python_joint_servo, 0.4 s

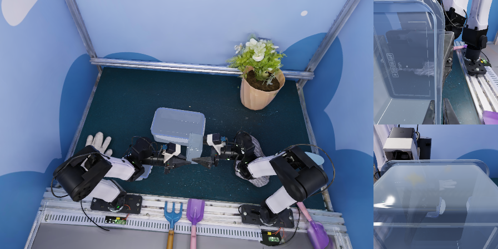R joints 39 91 20 66 -55 -4, 194 1 170, 1 100 -5, 100 -1 -3, 76. L joints -37 78 9 63 50 11, 153 27 153, 5 -99 -10, -100 -5 1, 6. Camera -192 21 987, 52 2 -85, 8 -100 2
right.servo_j([0.685, 1.583, 0.345, 1.156, -0.958, -0.062])
right.gripper.move(0.076)
left.servo_j([-0.646, 1.368, 0.160, 1.094, 0.875, 0.201])
left.gripper.move(0.006)

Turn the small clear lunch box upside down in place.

right.servo_j([0.692, 1.576, 0.351, 1.168, -0.955, -0.061])
right.gripper.move(0.036)
left.servo_j([-0.645, 1.365, 0.157, 1.079, 0.889, 0.198])
left.gripper.move(0.026)
